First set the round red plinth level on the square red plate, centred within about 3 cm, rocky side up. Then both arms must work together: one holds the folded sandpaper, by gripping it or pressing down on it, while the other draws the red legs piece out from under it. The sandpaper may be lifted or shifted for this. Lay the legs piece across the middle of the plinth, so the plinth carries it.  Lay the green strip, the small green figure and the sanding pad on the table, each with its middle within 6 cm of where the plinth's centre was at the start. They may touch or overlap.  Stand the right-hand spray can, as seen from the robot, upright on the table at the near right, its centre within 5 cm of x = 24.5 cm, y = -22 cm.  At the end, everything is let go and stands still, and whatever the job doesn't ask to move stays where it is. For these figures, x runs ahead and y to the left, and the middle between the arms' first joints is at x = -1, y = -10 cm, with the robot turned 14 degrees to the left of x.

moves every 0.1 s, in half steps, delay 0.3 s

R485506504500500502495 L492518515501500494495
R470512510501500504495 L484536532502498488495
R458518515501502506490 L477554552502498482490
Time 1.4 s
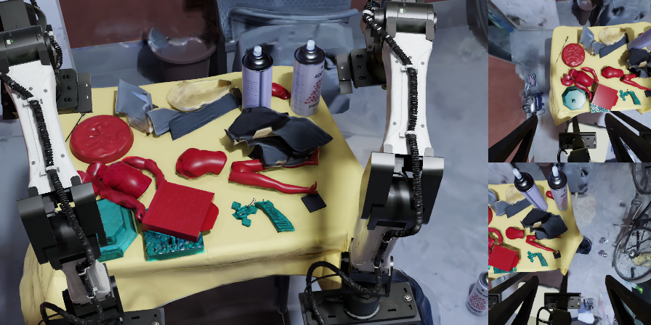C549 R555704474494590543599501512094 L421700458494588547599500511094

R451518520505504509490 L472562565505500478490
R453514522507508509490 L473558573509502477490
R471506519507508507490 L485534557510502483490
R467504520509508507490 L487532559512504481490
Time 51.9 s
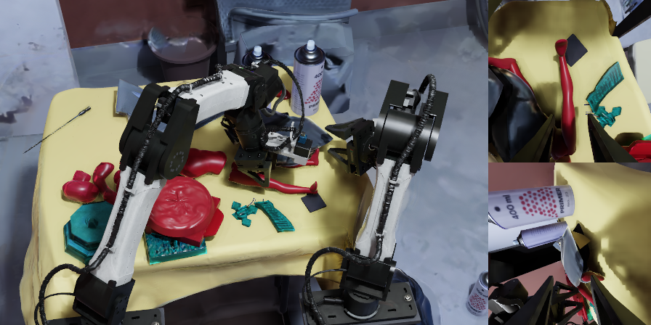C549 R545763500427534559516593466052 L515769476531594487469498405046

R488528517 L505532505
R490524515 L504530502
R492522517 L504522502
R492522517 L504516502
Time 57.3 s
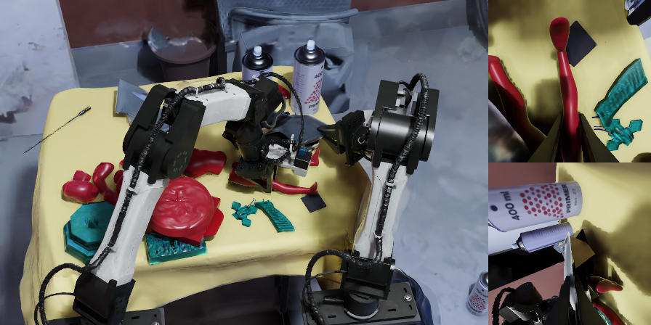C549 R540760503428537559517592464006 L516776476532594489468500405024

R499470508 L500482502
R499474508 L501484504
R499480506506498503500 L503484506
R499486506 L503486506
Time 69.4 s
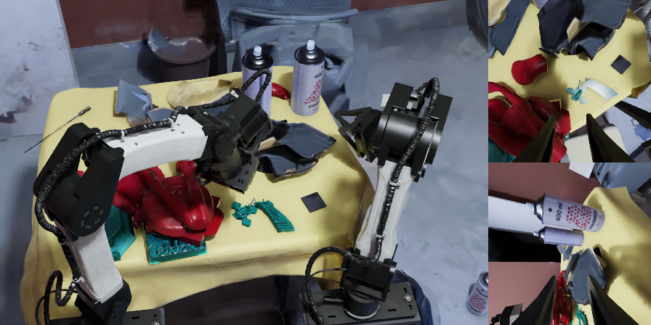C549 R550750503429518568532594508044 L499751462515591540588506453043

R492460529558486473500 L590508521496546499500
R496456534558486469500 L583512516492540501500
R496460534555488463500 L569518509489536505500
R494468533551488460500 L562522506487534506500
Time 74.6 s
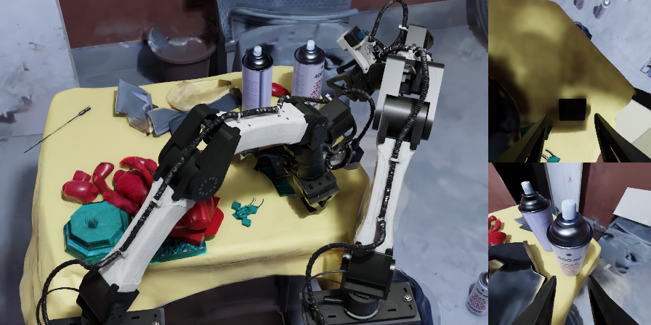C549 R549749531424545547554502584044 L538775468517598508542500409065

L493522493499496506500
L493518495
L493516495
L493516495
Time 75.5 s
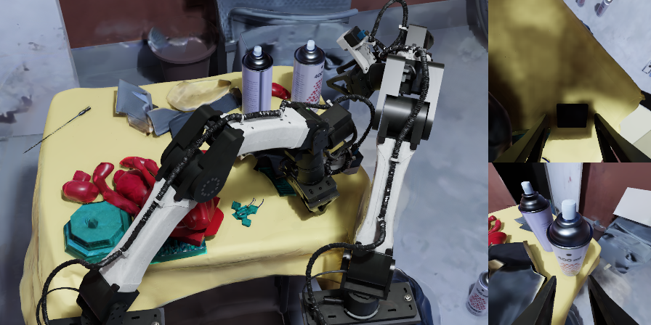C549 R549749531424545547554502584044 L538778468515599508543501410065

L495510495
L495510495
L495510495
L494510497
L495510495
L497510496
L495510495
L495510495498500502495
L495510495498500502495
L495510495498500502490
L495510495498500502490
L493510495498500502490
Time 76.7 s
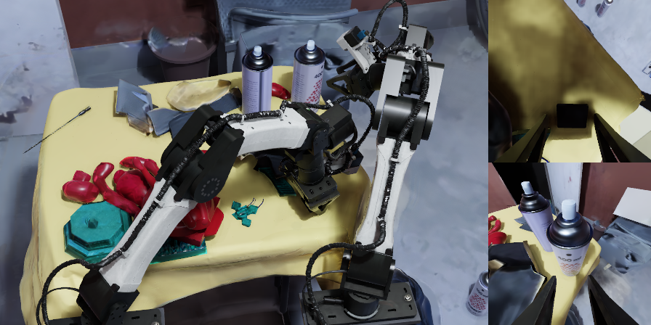C549 R549749531424545547554502584044 L538778468515598508544501410061

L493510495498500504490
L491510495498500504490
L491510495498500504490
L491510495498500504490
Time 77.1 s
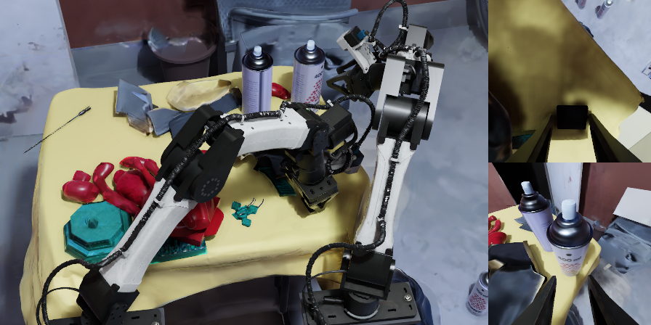C549 R549749531424545547554502584044 L539778468516598509544501410049

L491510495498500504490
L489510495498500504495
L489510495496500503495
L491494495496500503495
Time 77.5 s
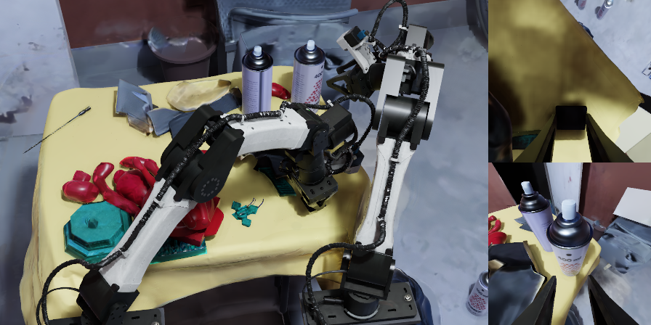C549 R549749531424545547554502584044 L539778468516598509544501410041

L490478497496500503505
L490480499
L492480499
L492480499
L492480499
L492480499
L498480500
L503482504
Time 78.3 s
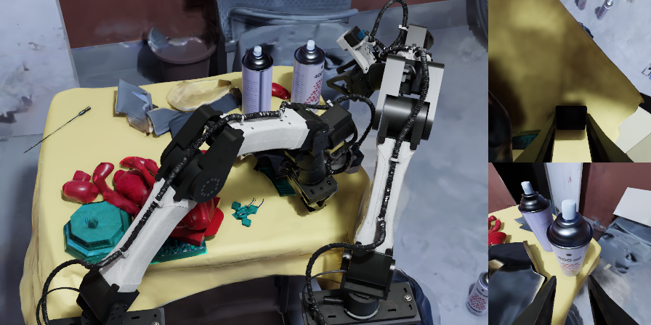C549 R549749531424545547554502584044 L538778468516598509544501410041

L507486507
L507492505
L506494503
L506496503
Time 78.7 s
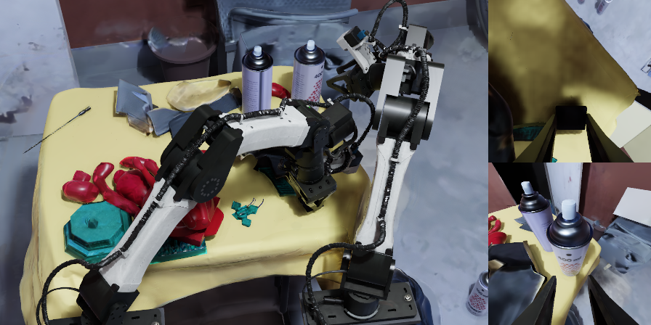C549 R549749531424545547554502584044 L537776467514599507544500410041

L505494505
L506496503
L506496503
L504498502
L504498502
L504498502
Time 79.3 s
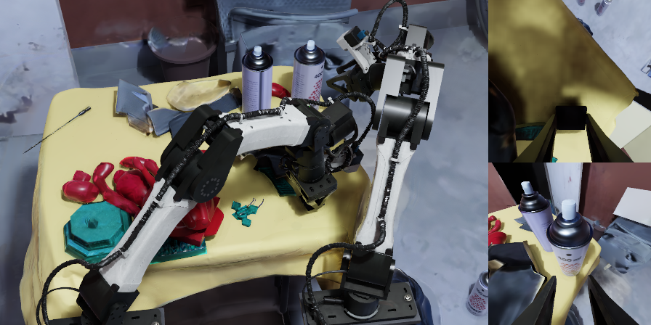C549 R549749531424545547554502584044 L538776467514599507544500410041

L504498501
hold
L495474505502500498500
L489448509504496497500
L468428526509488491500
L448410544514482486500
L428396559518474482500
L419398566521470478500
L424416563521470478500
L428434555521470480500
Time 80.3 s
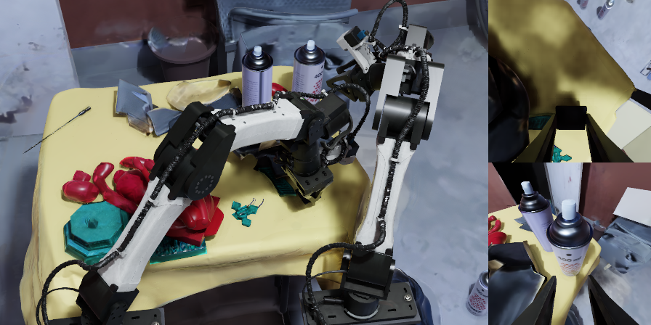C549 R549749531424545547554502584044 L532768471517598511549501413041

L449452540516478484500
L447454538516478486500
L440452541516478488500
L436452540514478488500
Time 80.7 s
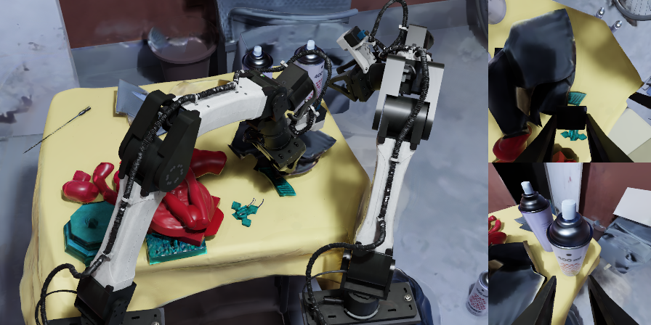C549 R549749531424545547554502584044 L520759480522595521560503420041

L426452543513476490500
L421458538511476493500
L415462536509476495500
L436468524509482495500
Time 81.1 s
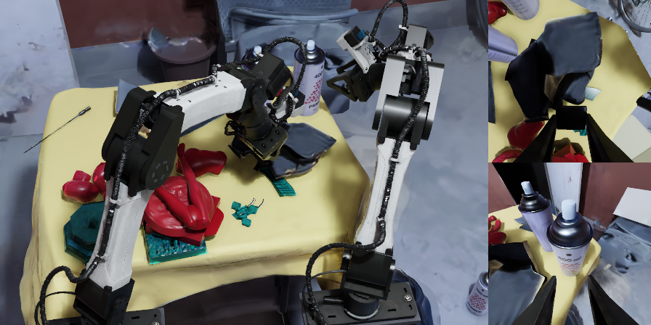C549 R549749531424545547554502584044 L511755486523594526567504426041

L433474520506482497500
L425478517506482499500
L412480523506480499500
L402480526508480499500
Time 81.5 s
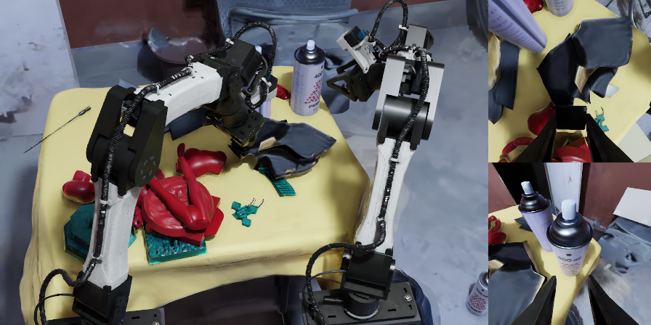C549 R549749531424545547554502584044 L500752491521593530574504433041

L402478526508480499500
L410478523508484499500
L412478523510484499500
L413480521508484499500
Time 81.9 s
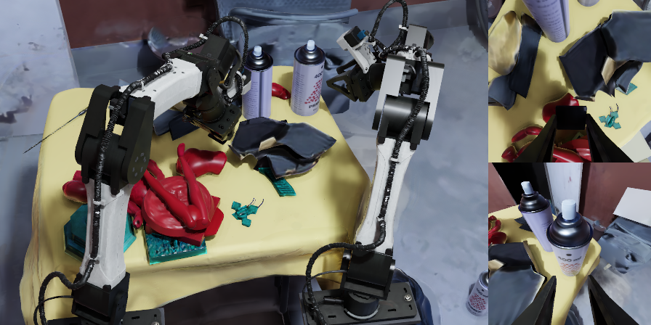C549 R549749531424545547554502584044 L488752494517593531581504441041

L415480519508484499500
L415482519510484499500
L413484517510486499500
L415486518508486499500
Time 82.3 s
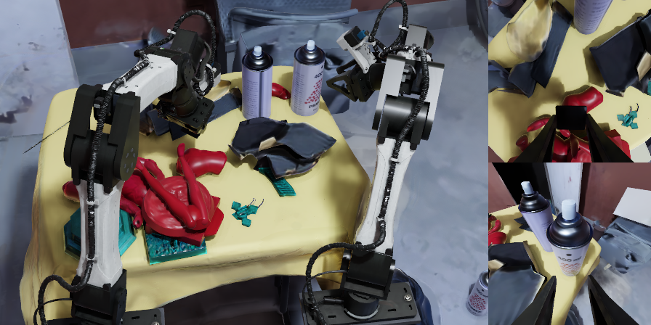C549 R549749531424545547554502584044 L472752499513594533587506451041

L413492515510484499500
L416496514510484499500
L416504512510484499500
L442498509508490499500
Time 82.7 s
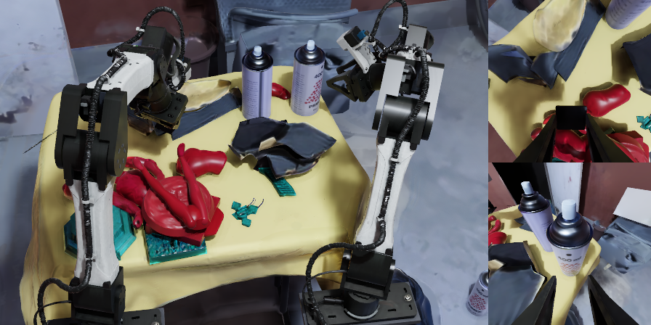C549 R549749531424545547554502584044 L458753502508593534591507460041

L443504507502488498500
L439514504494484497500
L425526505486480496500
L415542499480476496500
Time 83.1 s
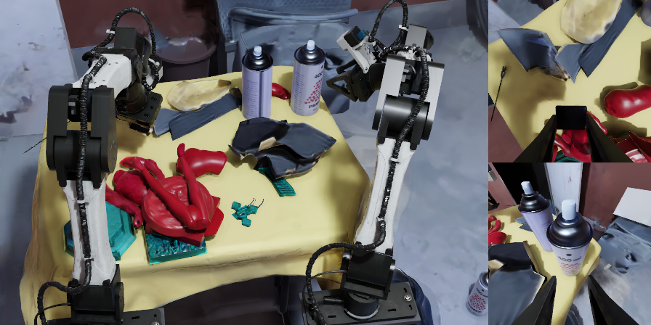C549 R549749531424545547554502584044 L446754504505593536594507468041

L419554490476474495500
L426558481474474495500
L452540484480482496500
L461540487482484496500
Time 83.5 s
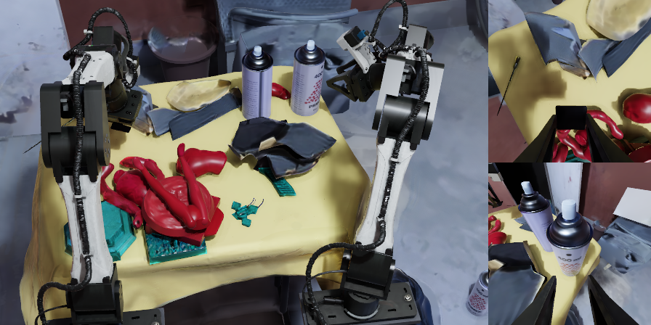C549 R549749531424545547554502584044 L433759505502595530597505478041

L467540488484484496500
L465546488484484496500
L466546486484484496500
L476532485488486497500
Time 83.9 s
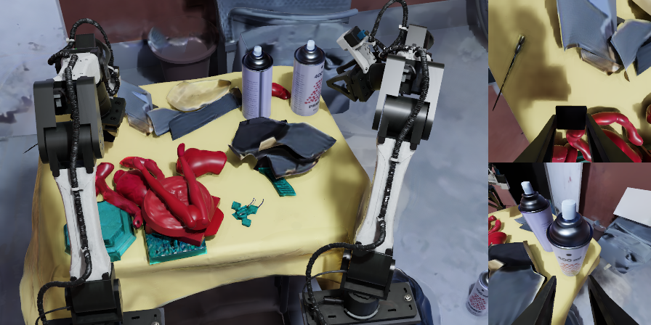C549 R549749531424545547554502584044 L426765505501597523599503485041

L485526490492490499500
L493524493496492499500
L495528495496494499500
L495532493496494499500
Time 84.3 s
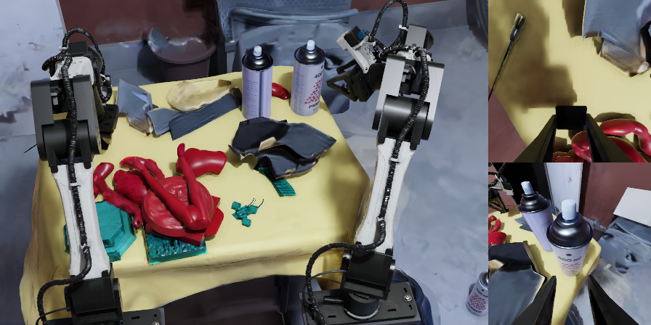C549 R549749531424545547554502584044 L422770504501598519599501489041

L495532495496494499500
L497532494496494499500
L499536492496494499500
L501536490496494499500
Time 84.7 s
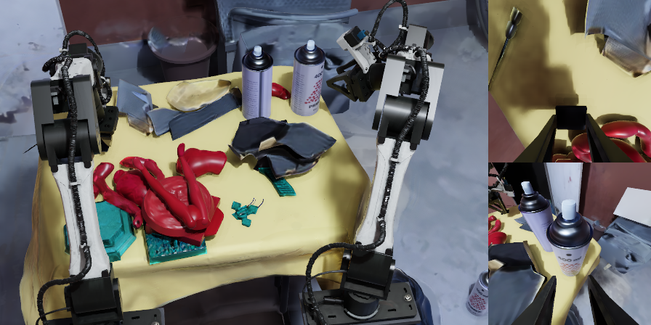C549 R549749531424545547554502584044 L422772504501598518599501490041

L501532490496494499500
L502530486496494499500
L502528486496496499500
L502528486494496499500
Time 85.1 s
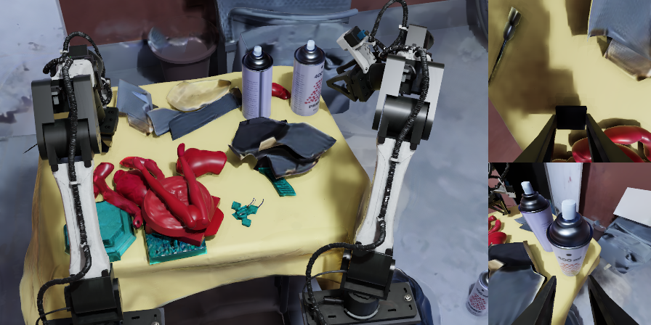C549 R549749531424545547554502584044 L422773505501598518600501490041

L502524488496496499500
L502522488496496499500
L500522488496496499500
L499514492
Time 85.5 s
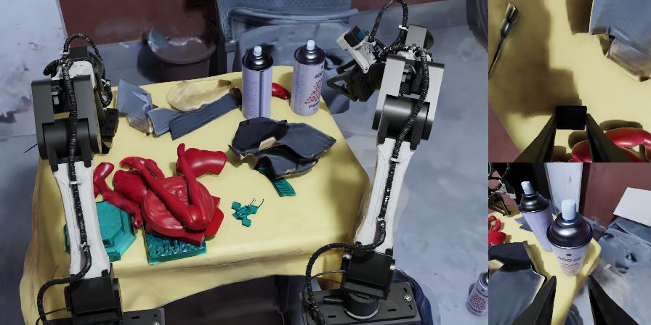C549 R549749531424545547554502584044 L422774505501598519600501491041

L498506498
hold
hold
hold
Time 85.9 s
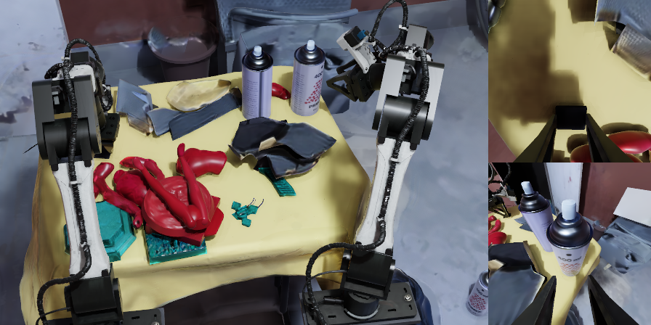C549 R549749531424545547554502584044 L422777503501599517600500492041

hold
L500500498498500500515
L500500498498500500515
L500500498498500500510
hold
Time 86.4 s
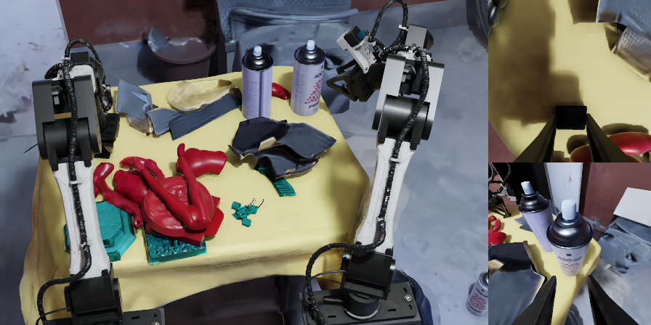C549 R549749531424545547554502584044 L422777504501599517600500492045

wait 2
L503470492
L506440487
L518418484508496501500
L528394487518494502500
L539374493528490502500
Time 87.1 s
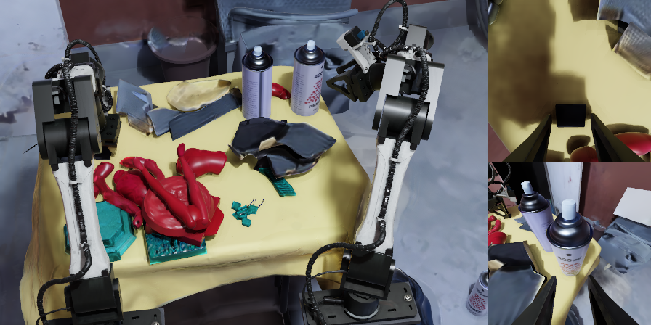C549 R549749531424545547554502584044 L422777502501599515600500492055

L550372488530490502500
L554384487530488500500
L554394485528486500500
L560400485530484500500
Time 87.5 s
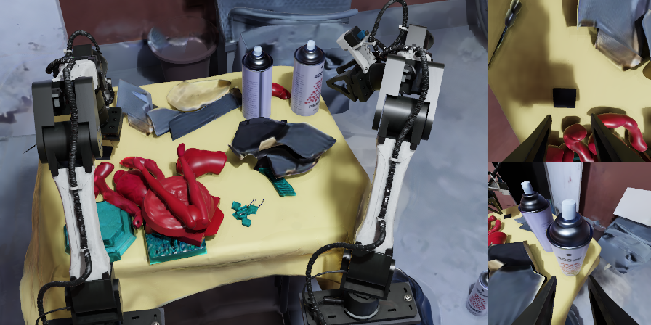C549 R549749531424545547554502584044 L427765500500597522600501496055

L564398488534484500500
L574400487536482499500
L578402490539480497500
L578414490533478494500
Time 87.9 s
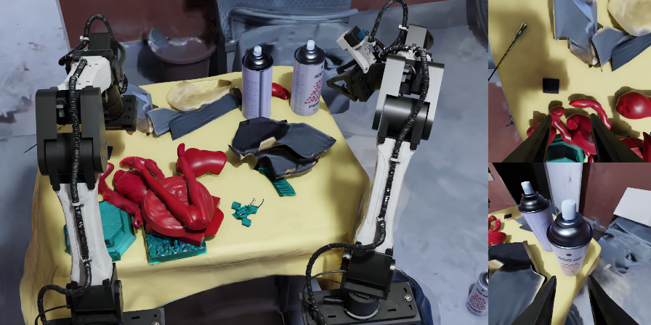C549 R549749531424545547554502584044 L438753496499595531600501501055

L576426489527478493500
L551442494521480495500
L552450490517480494500
L558450487517478492500
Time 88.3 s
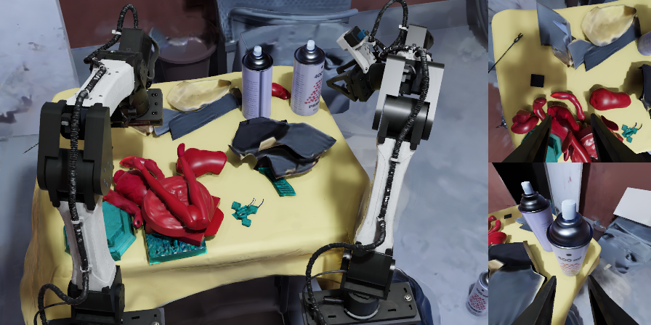C549 R549749531424545547554502584044 L452744493498591541600499506055

L546450488515482494500
L556450485515484492500
L559450483517482492500
L544448489517484492500
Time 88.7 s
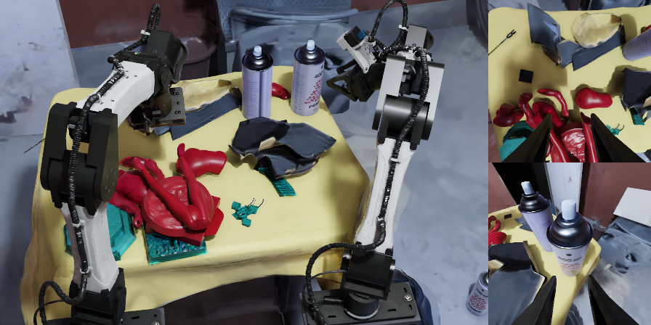C549 R549749531424545547554502584044 L463743491497591542599497513055

L554448489517484492500
L558450487517482490500
L545450494517484492500
L558454491515484492500
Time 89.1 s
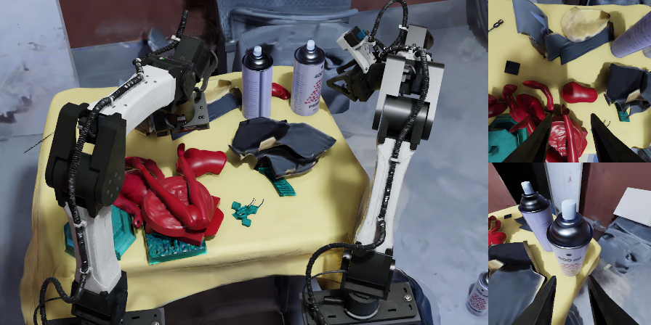C549 R549749531424545547554502584044 L472743487497590543598495517055

L562460492515482492500
L551466496513482492500
L560484491511484493500
L560494489509480493500
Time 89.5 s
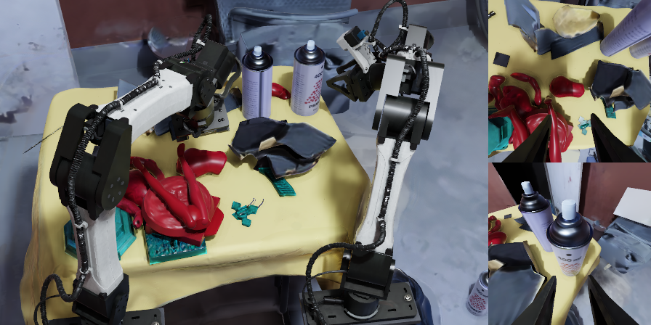C549 R549749531424545547554502584044 L482740484497589546597491523055

L555492493511482493500
L562496492511482495500
L563498494509480495500
L553496499509482495500
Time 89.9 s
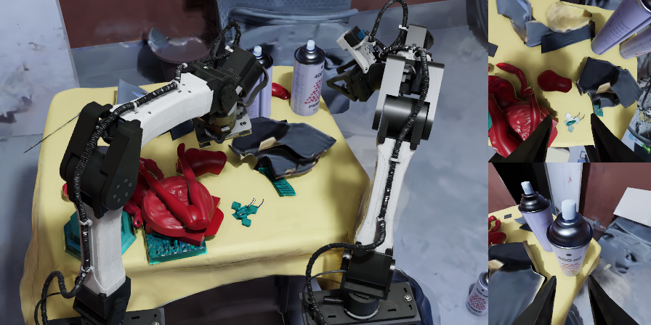C549 R549749531424545547554502584044 L493742481497588547595488528055

L549504494506482501500
L545508494503482504500
L551516494501482508500
L552524488499484510500
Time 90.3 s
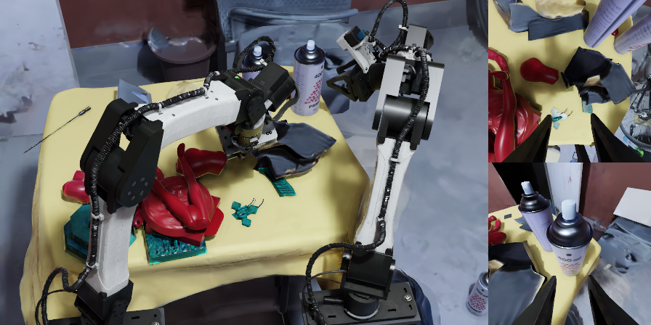C549 R549749531424545547554502584044 L502746478496588547594487533055

L542530485497484512500
L536530484497484512500
L532530488497484512500
L528526489498486512500
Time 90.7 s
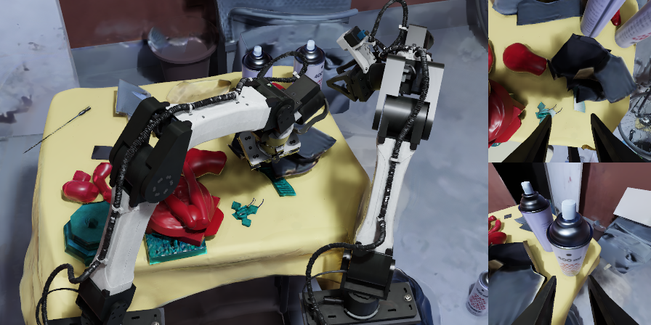C549 R549749531424545547554502584044 L513753476490589544592491539055

L517518490499488510500
L511512491501490510500
L507504493501492508500
L506502497501494508500
